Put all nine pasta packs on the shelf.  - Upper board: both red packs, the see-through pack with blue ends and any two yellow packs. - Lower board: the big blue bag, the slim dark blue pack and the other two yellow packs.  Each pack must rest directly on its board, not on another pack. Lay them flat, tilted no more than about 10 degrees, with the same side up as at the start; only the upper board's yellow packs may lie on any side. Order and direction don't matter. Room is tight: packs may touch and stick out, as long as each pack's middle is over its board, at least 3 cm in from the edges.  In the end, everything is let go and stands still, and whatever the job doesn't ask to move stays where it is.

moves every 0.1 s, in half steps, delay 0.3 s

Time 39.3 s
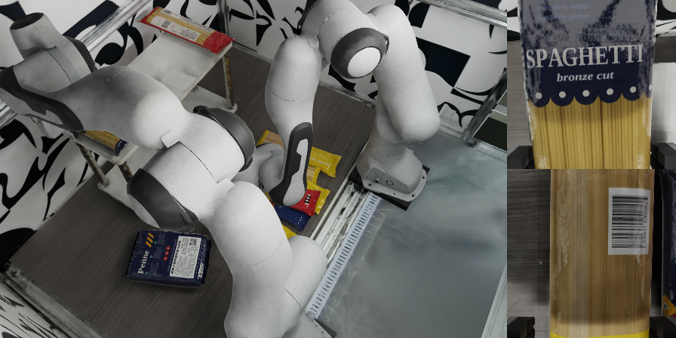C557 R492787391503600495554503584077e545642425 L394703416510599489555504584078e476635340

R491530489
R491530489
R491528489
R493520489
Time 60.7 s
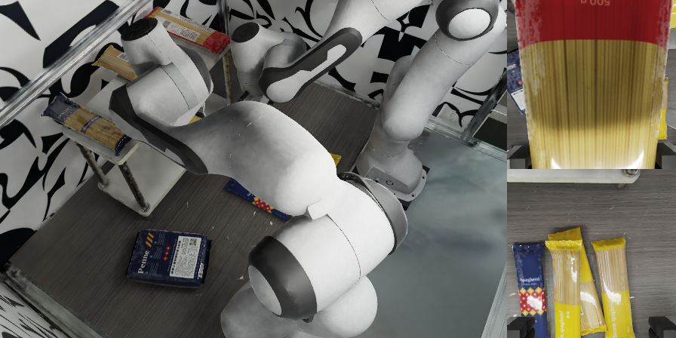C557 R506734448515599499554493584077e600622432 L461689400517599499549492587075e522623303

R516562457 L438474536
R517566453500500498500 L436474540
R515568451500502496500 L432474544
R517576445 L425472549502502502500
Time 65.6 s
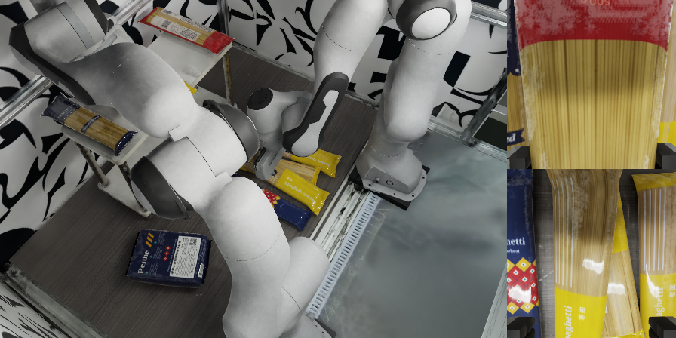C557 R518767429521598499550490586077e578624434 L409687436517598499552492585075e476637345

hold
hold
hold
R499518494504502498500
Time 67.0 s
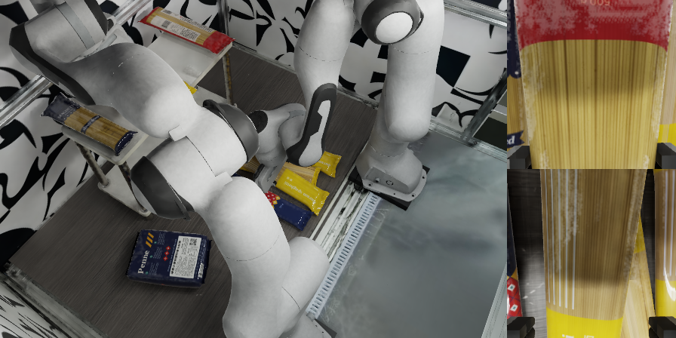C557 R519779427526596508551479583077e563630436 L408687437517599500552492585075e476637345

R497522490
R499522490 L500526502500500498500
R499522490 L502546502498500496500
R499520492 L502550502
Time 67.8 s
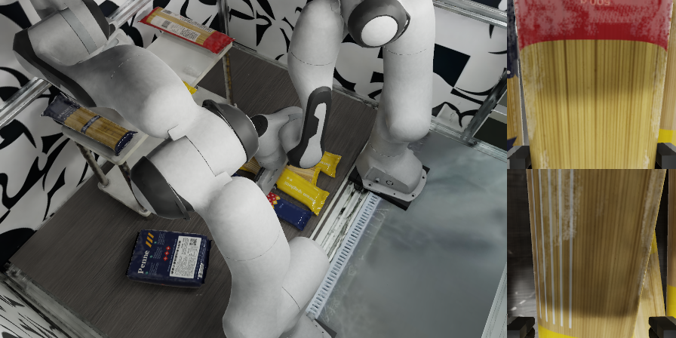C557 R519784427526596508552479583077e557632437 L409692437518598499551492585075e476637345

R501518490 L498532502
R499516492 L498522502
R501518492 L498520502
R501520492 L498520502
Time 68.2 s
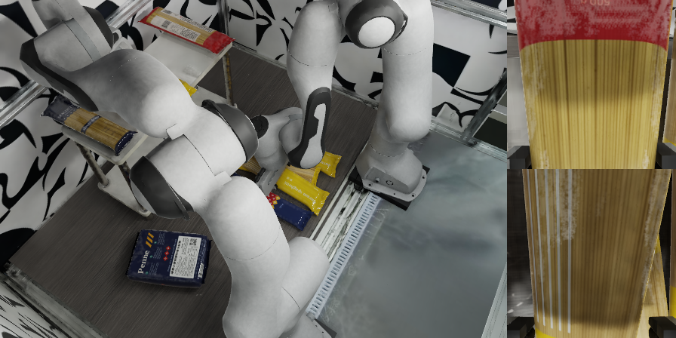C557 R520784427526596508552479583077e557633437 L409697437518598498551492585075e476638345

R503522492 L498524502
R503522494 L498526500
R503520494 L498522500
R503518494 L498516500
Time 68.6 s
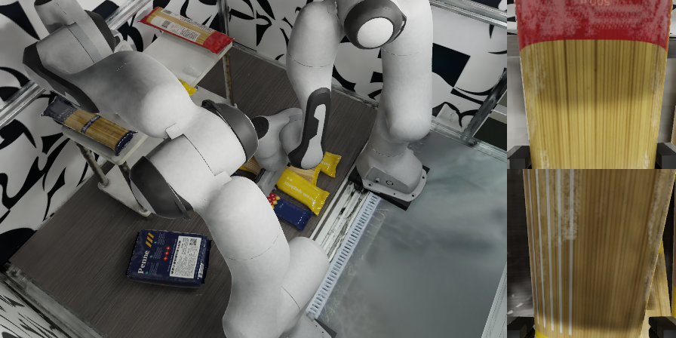C557 R520785427526596508552479583077e556633437 L409700437518598498551492585075e476638345

R503516494 L496510502
R503514494 L496506502
R501512494 L496504502
R498508496 L496504502
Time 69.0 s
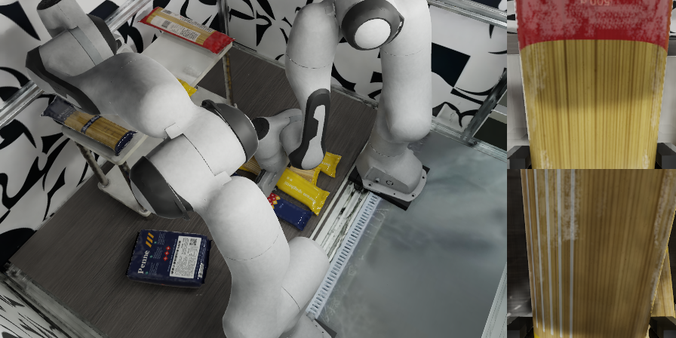C557 R520786427526596508552479583077e555634437 L409702437518598498552492585075e476638345

R496504496 L496504502
R496500498 L498504502
R496498500 L498502502
hold
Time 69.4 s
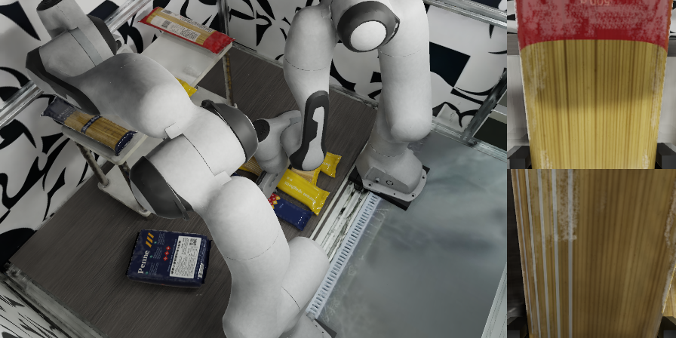C557 R520788426526596507552479583077e553635437 L409702437518598499552492585075e476638345

hold
hold
hold
hold
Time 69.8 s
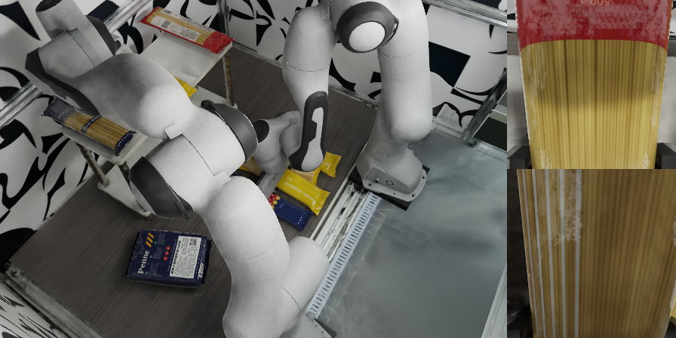C557 R520788426526596507552480583077e553635437 L409702437519598499551491585075e475638345

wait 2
R502498500500500500494 L498502502500500500514
R502498500500500500494
R502498500500500500489
R502498500500500500489
R502498500500500500494
R502498500500500500489
R502498500500500500494
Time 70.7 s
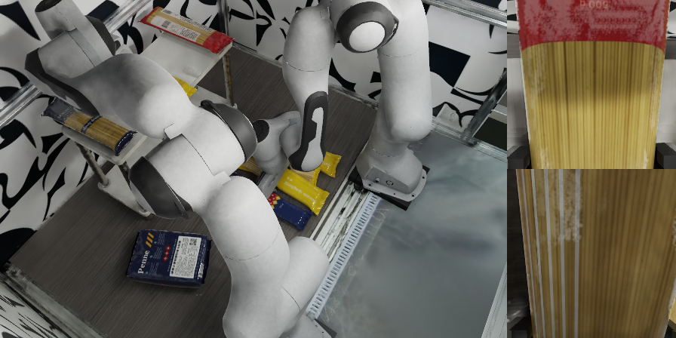C557 R520788426526596507552480583068e553635437 L409702437518598499551491585077e475638345

R502498500500500500494
R502468500500500500494
R502438500500500500504
R502430502
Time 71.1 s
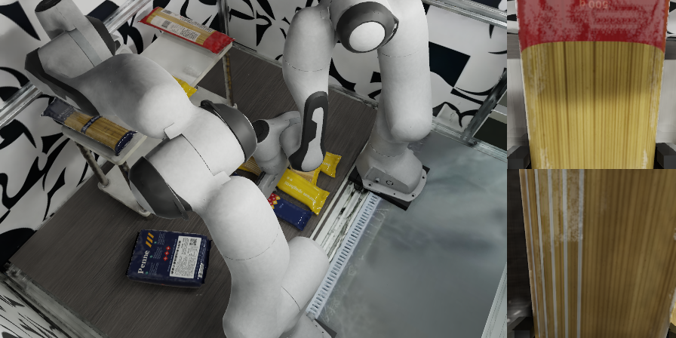C557 R520788426526596507552480583066e553635437 L408702437518598499551491585077e475638345

R500406504
R499392508
R501388508
R497366512496496500500 L496468500
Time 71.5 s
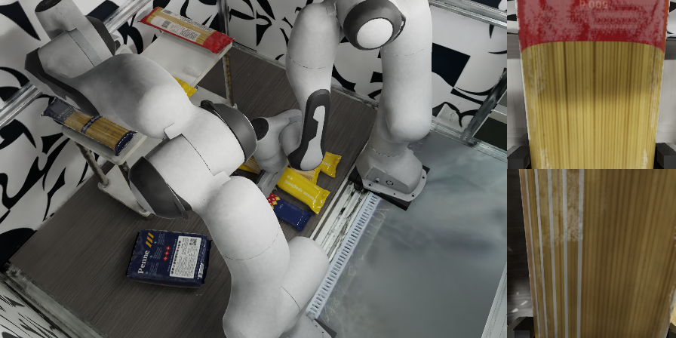C557 R520784425526596507554479582066e557633437 L408702437518598499551491585077e475638345

R495348514494498499500 L490434501
R492330517492498499500 L505408488
R488320517492496501500 L522392478
R487332513492496501500 L554420463
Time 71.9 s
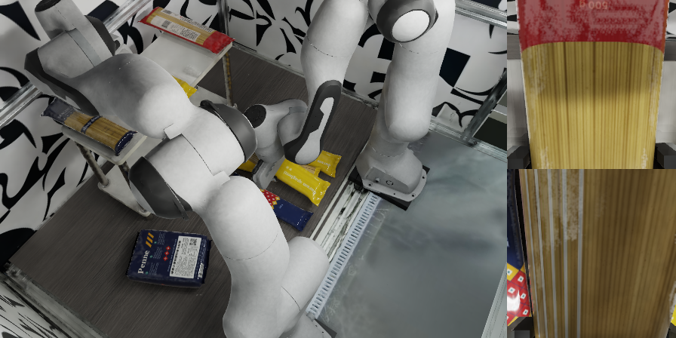C557 R518770426527596507554479581066e572626434 L408701437518598500551491585077e475638345

R487350509492496501500 L579448449
R489368505490496501500 L598474439
R492406503490496501500 L588492442
R490408501490496499500 L595498435
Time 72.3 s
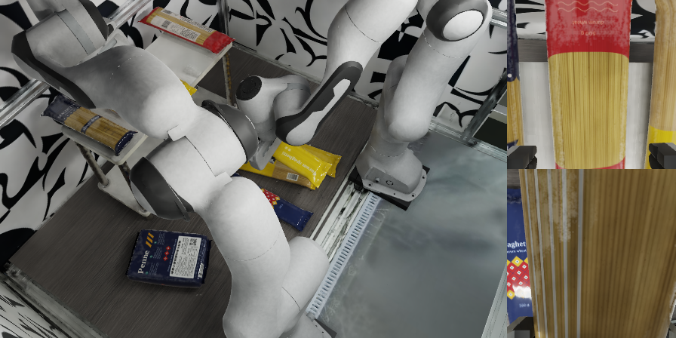C557 R517748429528596506554479581066e593622431 L409689436518598501552490585077e477637344

R488406501490496499500 L597502433
R484392498488496497500 L605502430
R484408498488496499500 L590502440
R482402498488494499500 L592504439
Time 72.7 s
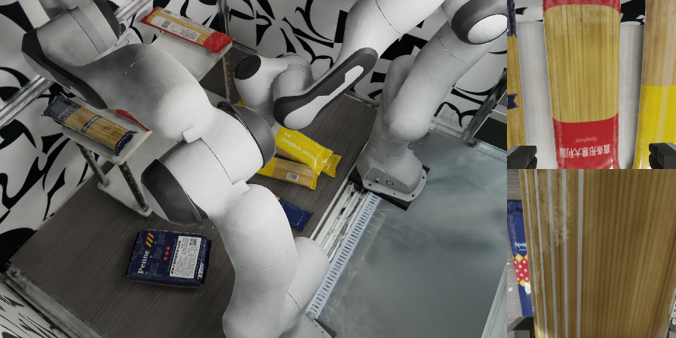C557 R516735430528596505554480582066e604622429 L418686431520598499553490584077e484631339

R482400496488494499500 L596504437500496504500
R482390496488494499500 L605508434500496504500
R482406494488494499500 L590508442500494504500
R482402494488494499500 L588520440502492504500
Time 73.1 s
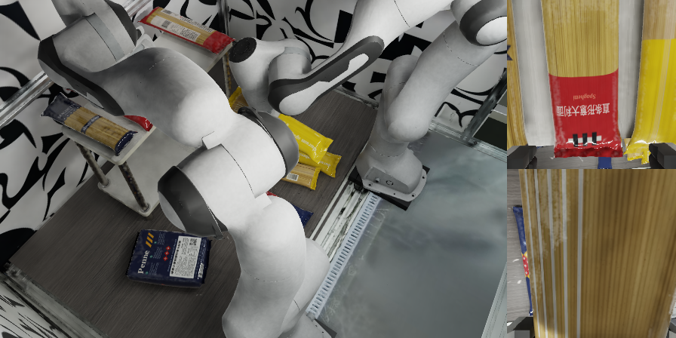C557 R514724431529596503554481582066e608623429 L429685425520598498553490584077e492627332

R482400494488492499500 L586534438502490504500
R480390496488492499500 L593546435502490502500
R482406496488492499500 L578542443500490504500
R474406501488492501500 L567558448500488502500
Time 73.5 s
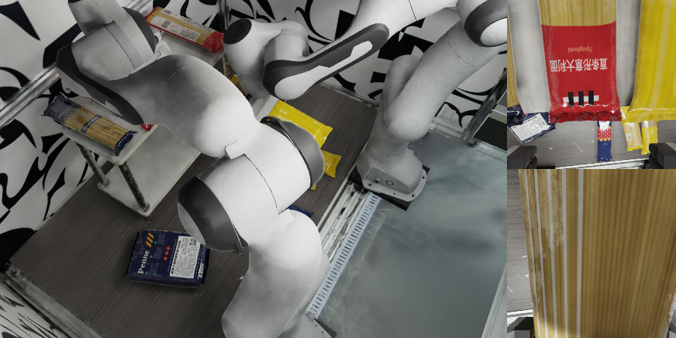C557 R512712432529596502553482583066e611623429 L439686419521598499553490584077e500624325

R465406507488492499500 L559572451502488502500
R457400512488492499500 L555590453502486500500
R461418510488494499500 L546576458500488502500
R444434521490494499500 L544578460500488500500
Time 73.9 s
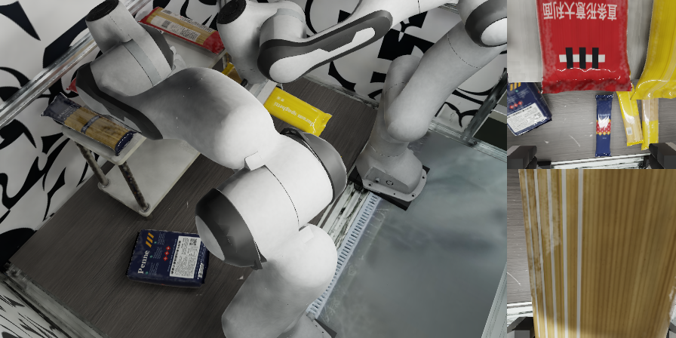C557 R510701432529596501552483584066e611623429 L447691414523597499552489585077e506622319

R431450532490494499500 L542580462502486500500
R418454540490492497500 L544590460502486500500
R430464535492492497500 L538572463502488502500
R424472539492492497500 L542576464500488502500
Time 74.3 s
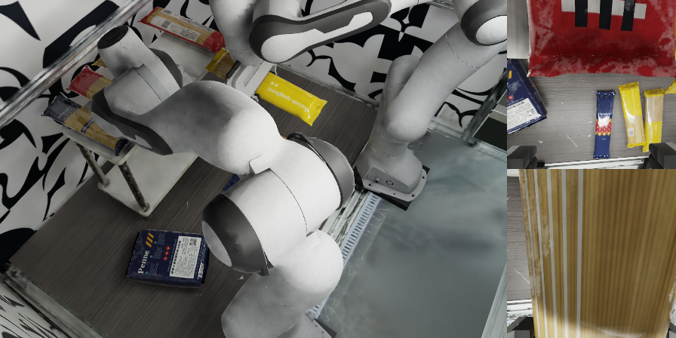C557 R505691435527596499553486584066e609623430 L450702410525597501548487587077e508622317

R420480543492492497500 L543578466502488500500
R411482548492492499500 L547588466502488500500
R426484539494492499500 L541572468500490502500
R420486543494494499500 L546574476500490502500
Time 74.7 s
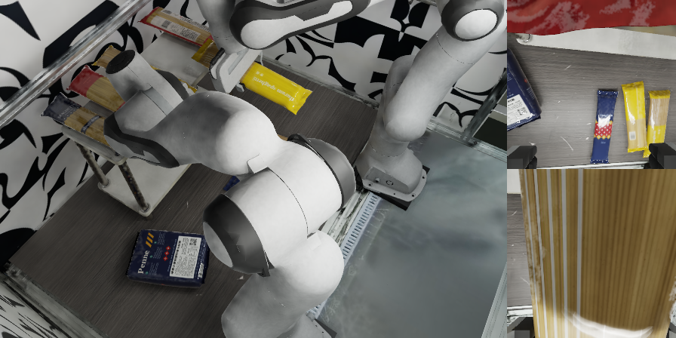C557 R496688440526596497553488584066e600622432 L453713408527596503543485589077e508622317

R415486544494494501500 L553576487500490502500
R407484549494492503500 L561586494500490502500
R422484541494492503500 L553574493498492502500
R417486544494492503500 L556572503496492504500
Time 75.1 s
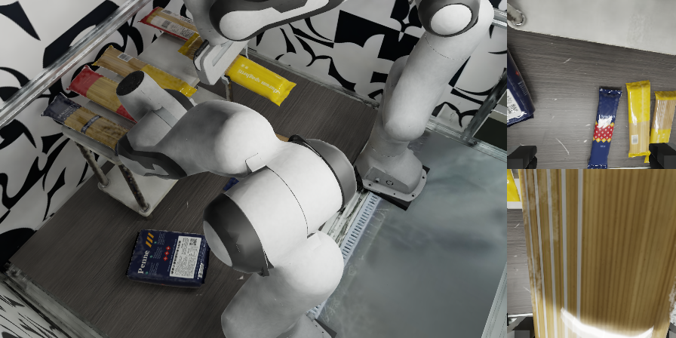C557 R487688447526596496553489584066e591622435 L457724405529596505539484590077e508622317

R413488546494492503500 L561568512496492504500
R405488551494492503500 L570572521495490506500
R420488543494492503500 L561560516495492506500
R417490544494494501500 L562558520493492505500
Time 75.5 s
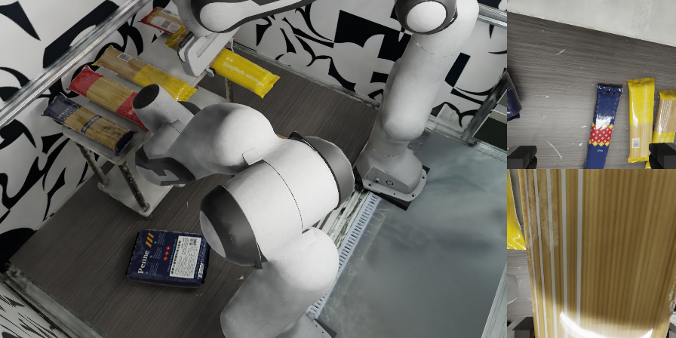C557 R477688453525597495554491584066e581623438 L463733407529596506538483591077e507622320

R415490546494494501500 L564556526493492505500
R409488552494492503500 L571558533495492506500
R424486541494492501500 L560548526495494506500
R421486545494492501500 L564548528495494506500
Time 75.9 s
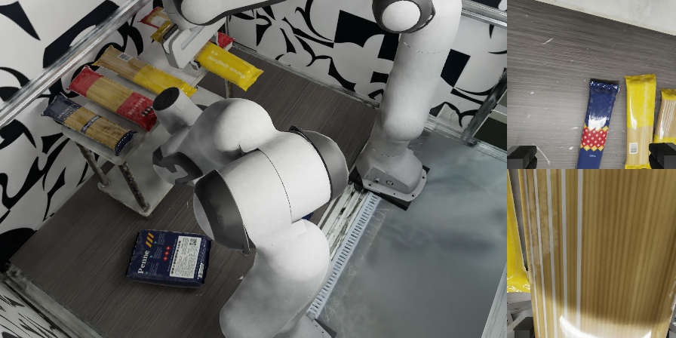C557 R467689460523597494554492584066e572626441 L471741411528596505536485592077e505623324

R419486546494492501500 L563548532495494506500
R411486552494492501500 L568552541493494507500
R426488541494492501500 L557542534493496507500
R421490545494492501500 L559546538493496507500
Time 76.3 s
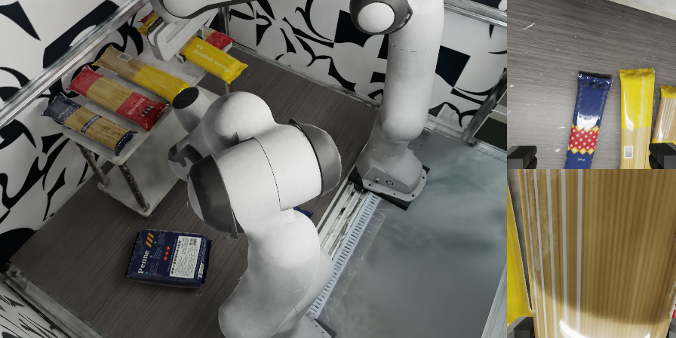C557 R457689466521598493555494584066e563630445 L480747416526596504535487593077e503624330

R417490546494492501500 L560548540495496508500
R409488552494492503500 L566552547495496508500
R424488543494494503500 L555544535495496506500
R445490529494492501500 L558546540495496506500
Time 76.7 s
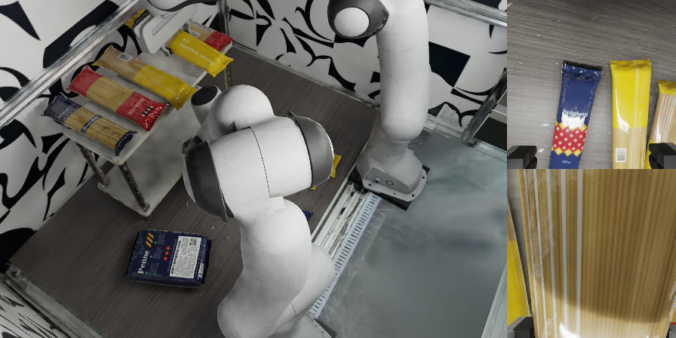C557 R448689473520598493555495583066e553636449 L488753422524597502533489594077e501626336

R466490515494492501500 L560548542495496506500
R482488504496492502500 L566548545495496508500
R488484501496492502500 L559542538495496506500
R494482499496492500500 L553538535497496506500
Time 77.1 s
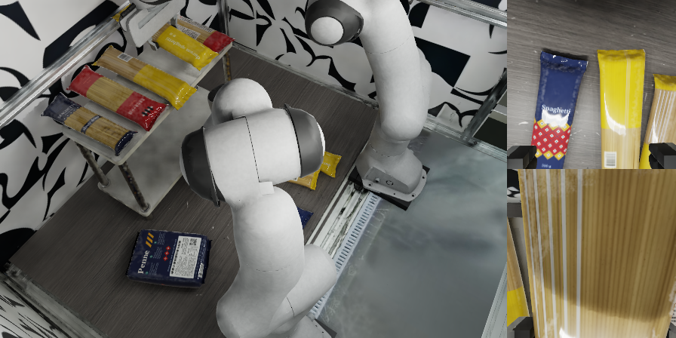C557 R439690479519598492555497583066e544644453 L496759428522597500533492594077e499629343

R496484498496492500500 L541534530497496506500
R494488497496492502500 L534530525497496506500
R492494497 L530526521
R494498497 L527522517
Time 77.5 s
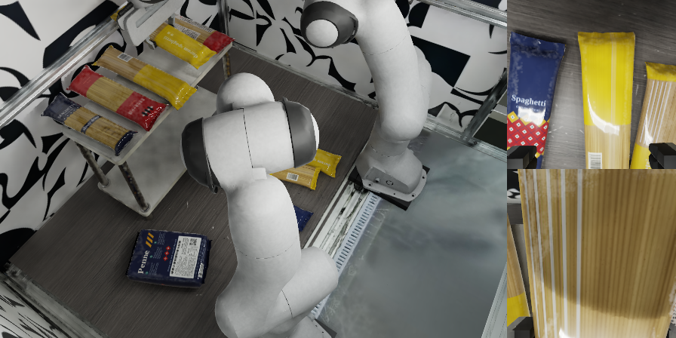C557 R438689479519598491555497584066e542646453 L504764434521598499532494595077e497633351

R496500496 L523518514
L521516512
L519514510
L519514510
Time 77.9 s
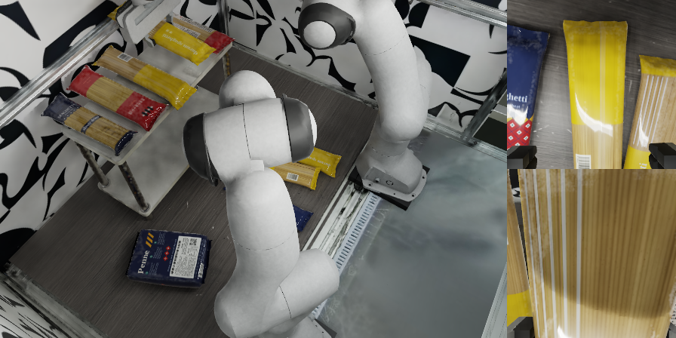C557 R437688479519598491552498585066e541648454 L508768437520598498531496595077e497636355

L519512508499498506500
L516510506499498506500
L514506503
L510504501
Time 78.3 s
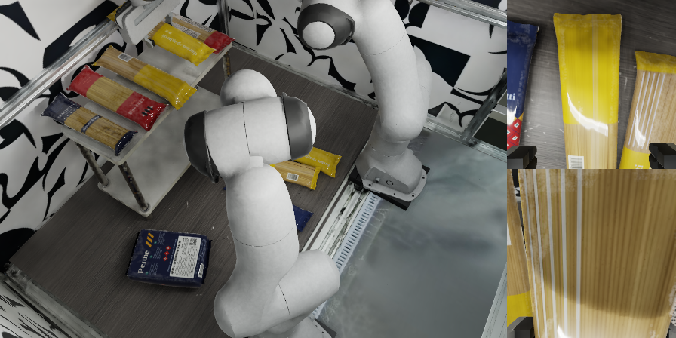C557 R437688479519598491552498586066e540648454 L510770439520598497531496595077e497638357

L506502499
L504502496
L506502497
L506500497
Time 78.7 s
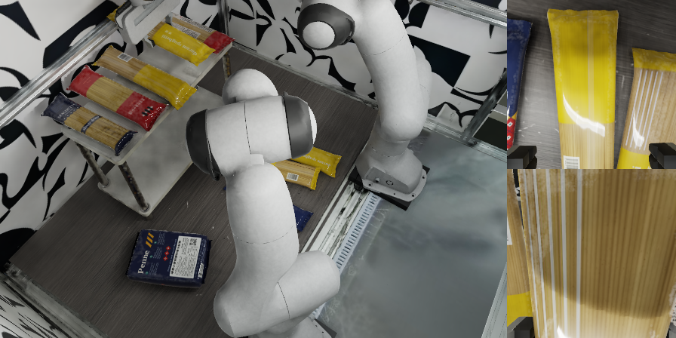C557 R437688479518598490552499586066e540648454 L511770440519598497531497595077e498639359

L507500495
L503500494
L501500494
L499500494
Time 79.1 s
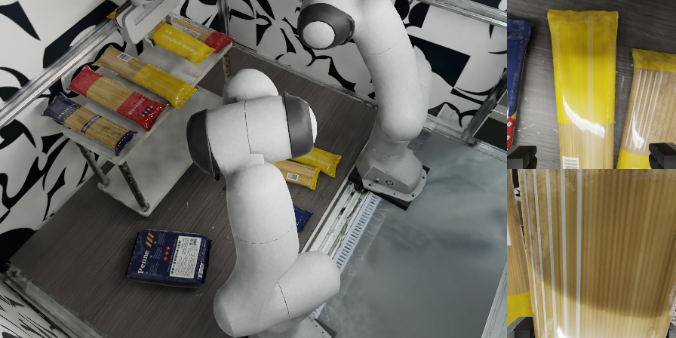C557 R437688479518598490552499585066e540648454 L511770440518598497531497595077e498639359

L499500494
L499500494
L498498496
hold
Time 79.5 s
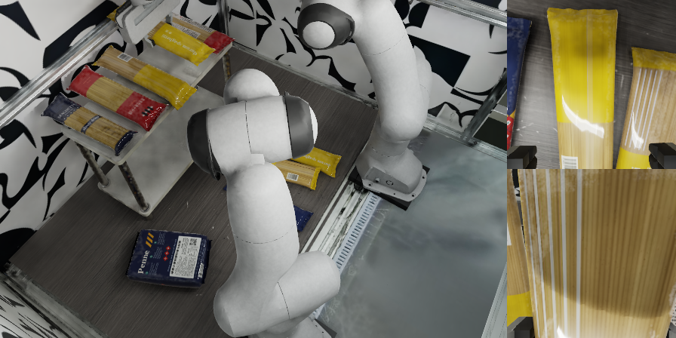C557 R437688479518598490552499585066e540648454 L512771440518598497531497595077e498639359

L498496500
L498496500
L498496500
L498496500
L498496500
L498496500
L498496500
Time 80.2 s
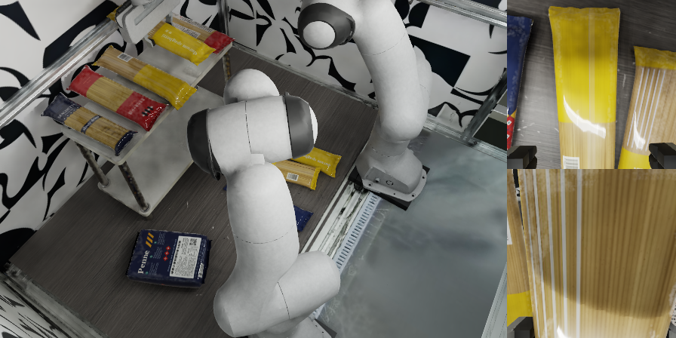C557 R437688479518598490552499586066e541648454 L512771440518598497531497595077e498639359

hold
hold
hold
hold
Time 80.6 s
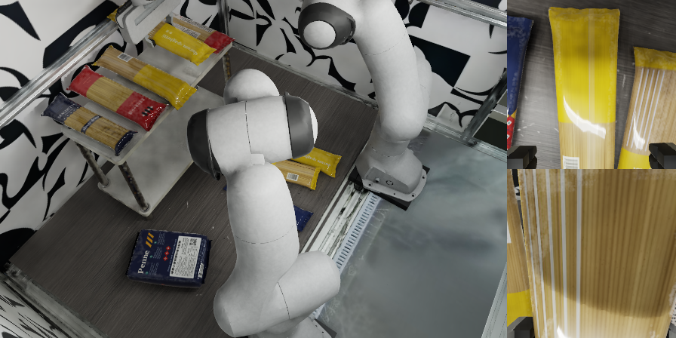C557 R437688479519598490552499586066e541648454 L512771440518598497530497595077e498639359

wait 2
L504518496499500506500
L507534495501500512500
L511558495502500520500
L516580498503498526500
L520586502502498520500
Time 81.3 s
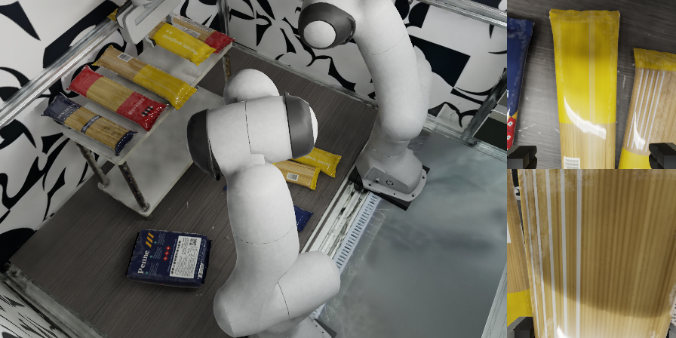C557 R437688479519598490552499585066e541648454 L511771439516599497531497595077e498639359

L518584506501498512500
L511568509
L501554514
L496540518
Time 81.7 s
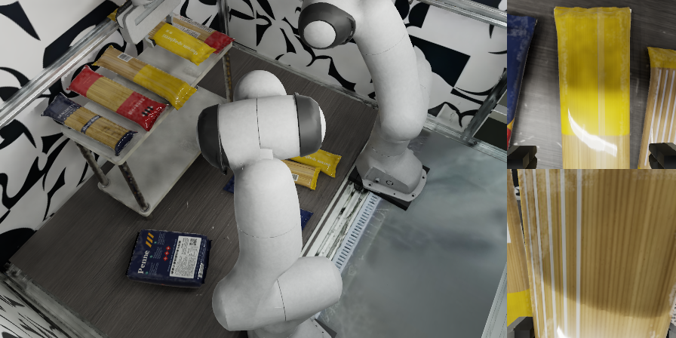C557 R437688479519598490552499585066e541648454 L513778437506600498531500595077e502641362

L498534520
L502530522
L504530520
L506532521
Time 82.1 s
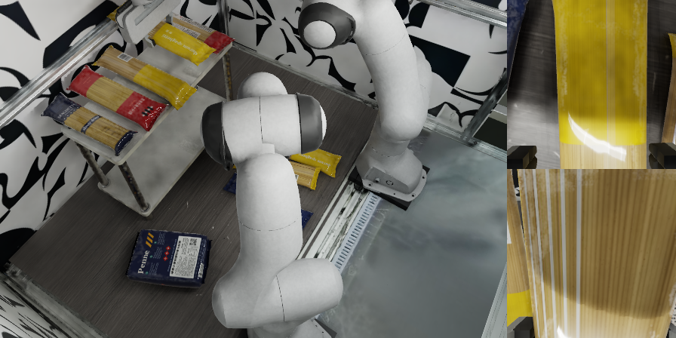C557 R437688479518598490552499585066e541648454 L513784436505600498531500595077e503644366

L504532520
L504536518
L504538517
L501536510
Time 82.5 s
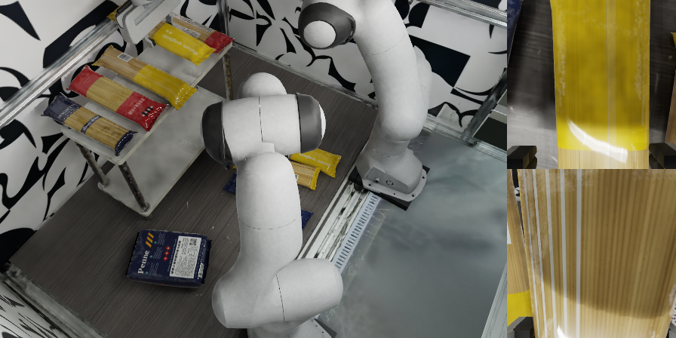C557 R437688479518598490552499585066e541648454 L513785436505600498531500595077e503645367

L500532504
L499526494
L500524484
L516520481
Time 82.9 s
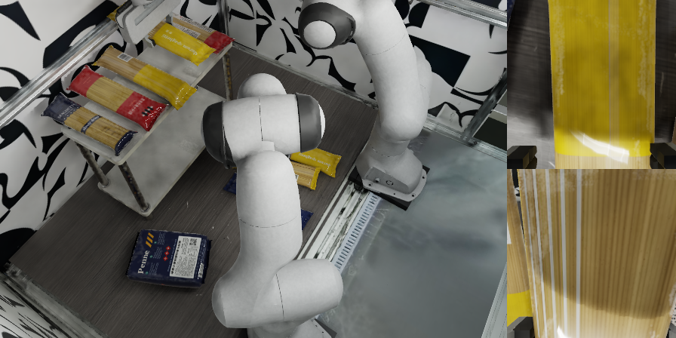C557 R437688479518598490552499585066e541648454 L513787436505600498531500595077e503646368

L532518477
R500526500498502496500 L555516473
R502546500497502494500 L567514470
R500550500497502492500 L561514472
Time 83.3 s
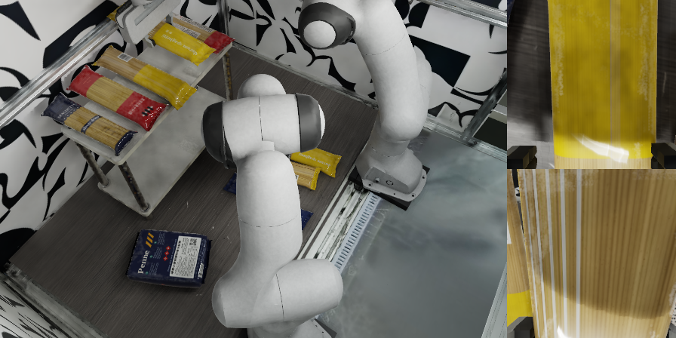C557 R437688479518598490552499585066e541648454 L513788435505600500531499595077e503646368

R498554502497502494500 L555514475
R496548502 L544516478
R496544502 L536516479
R496536502 L532516481
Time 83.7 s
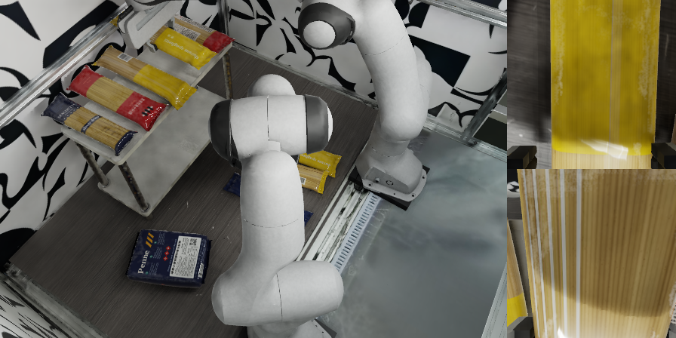C557 R438692479521597489553498585066e541648454 L521788433505600499531499595077e506645368

R498528502 L528516483
R498524502 L526520482
R500520502 L522522484
R500520500 L519524488
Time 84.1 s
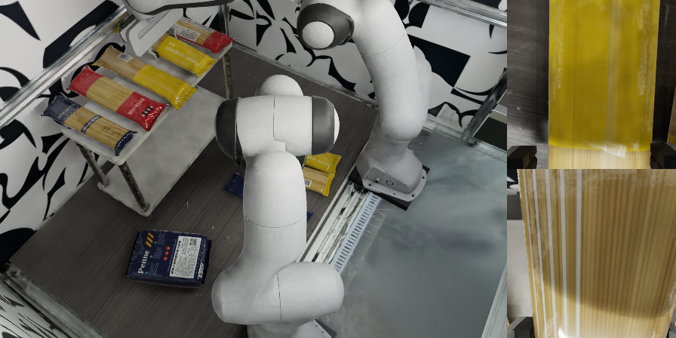C557 R437699479522597489553498585066e540648454 L526788431505600499531499595077e509645368

R500520500 L517526492
R500514500 L515526493
R500508500 L511526495
L506524497
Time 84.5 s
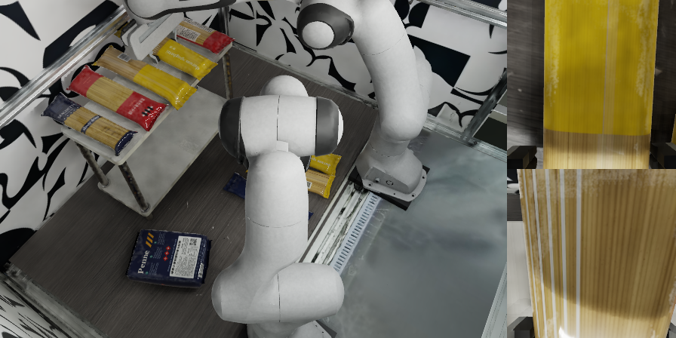C557 R437702479522597489553498585066e540648454 L529789430505600499531500595077e511645368

L504524496
L502522498
L502522498
L502520498
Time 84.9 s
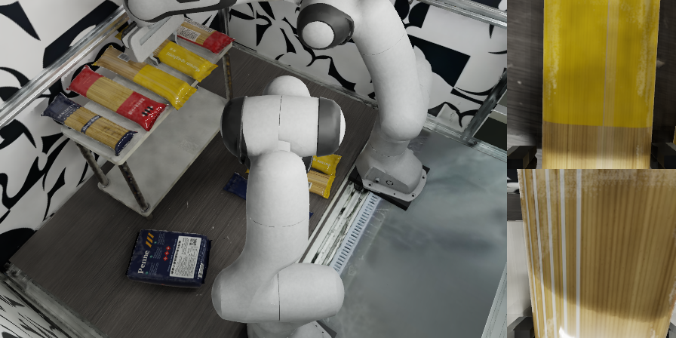C557 R437703479522597489553498585066e540648454 L530789429504600499531500595077e511645368

L502516500
L502510504
L501502506
L501502508
